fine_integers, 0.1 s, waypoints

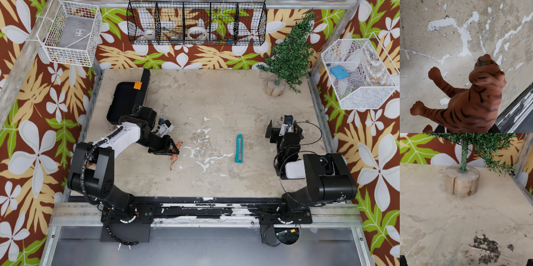R 355 -325 112, 96 -18 -22, -16 -98 10, 91. L 233 135 83, -7 -63 -77, -19 -75 63, 29. Camera -170 25 980, 48 0 -88, 0 -100 0
35532,-32501,11162,23224,-870,18375,9080,23256,13466,8314,24386,-2601,20,2912

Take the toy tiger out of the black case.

35534,-32515,11181,23213,-881,18377,9080,22786,12517,8287,21891,-1351,-840,1364
